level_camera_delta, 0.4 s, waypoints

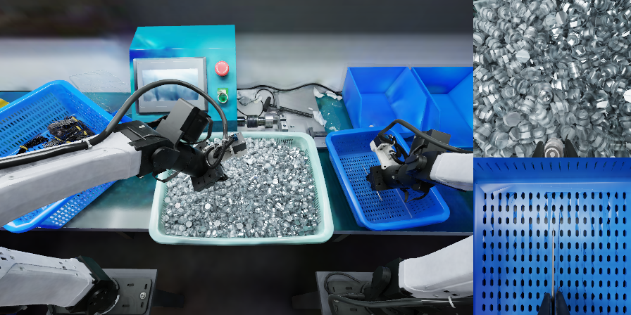R 397 622 330, -7 89 45, 99 1 13, 3. L -38 510 281, 52 83 18, 34 -1 -94, 14. Camera 663, -1 84 54, 100 1 0

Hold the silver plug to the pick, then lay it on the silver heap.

R499503495500500501497 L500503501500500500496
